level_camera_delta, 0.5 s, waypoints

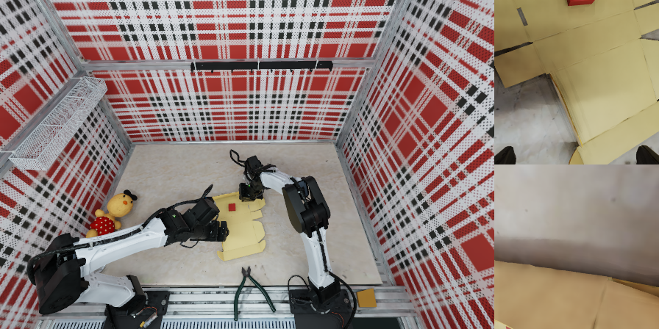R -21 858 510, -42 90 6, 90 41 13, 0. L -121 781 325, 32 90 30, 95 -30 -14, 89. Camera 875, -1 77 64, 100 1 0

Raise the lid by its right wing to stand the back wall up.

R501513500499500497500 L503548501498465505501
